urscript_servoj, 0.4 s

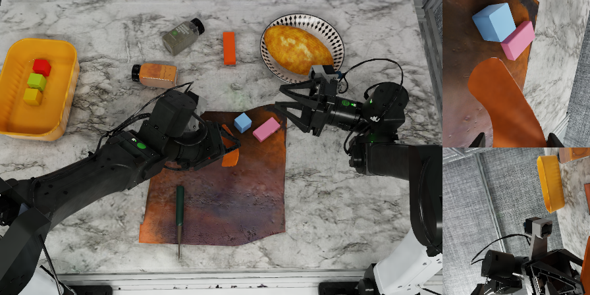R joints 1 106 39 69 -71 107, 367 -134 177, 29 96 0, -25 7 -97, 44. L joints -38 99 55 -2 27 -62, 295 -26 97, 21 -74 -64, 11 -63 77, 46. Camera 4 3 863, 36 -2 -93, -1 -100 2
servoj([0.0233, 1.8427, 0.6786, 1.2058, -1.2431, 1.8719]) # right
rq_move(133) # right
servoj([-0.6626, 1.7325, 0.9654, -0.0298, 0.4688, -1.0745]) # left
rq_move(126) # left

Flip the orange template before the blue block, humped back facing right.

servoj([0.0190, 1.8522, 0.6667, 1.2134, -1.2465, 1.8769]) # right
rq_move(129) # right
servoj([-0.9179, 1.8861, 1.3782, -0.8013, -0.0891, -0.9104]) # left
rq_move(249) # left
